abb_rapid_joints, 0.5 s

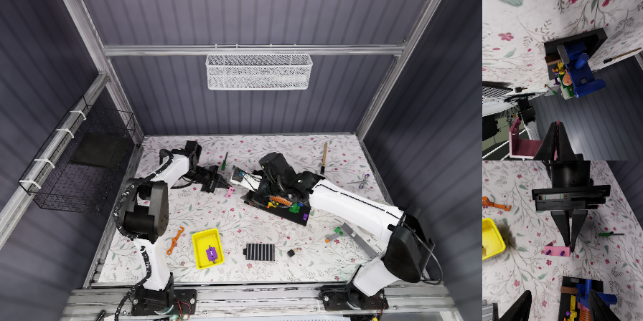R joints 45 91 73 -27 -9 -30, 299 35 195, 38 61 -70, 93 -29 24, 60. L joints -10 111 84 -54 56 -73, 355 101 129, -7 -82 -57, 88 -32 35, 4. Camera -123 62 872, 63 -1 -78, -2 -100 0
T_ROB_R: MoveAbsJ [44.8,91.2,73.3,-26.6,-9.2,-30.2], vmax, fine, tool0;
T_ROB_R: g_MoveTo 59.9;
T_ROB_L: MoveAbsJ [-9.9,111.5,83.6,-54.3,56.2,-73.4], vmax, fine, tool0;
T_ROB_L: g_MoveTo 4.2;

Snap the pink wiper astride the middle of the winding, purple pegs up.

T_ROB_R: g_MoveTo 59.8;
T_ROB_L: MoveAbsJ [-12.4,112.5,86.0,-56.9,61.6,-79.6], vmax, fine, tool0;
T_ROB_L: g_MoveTo 0.0;
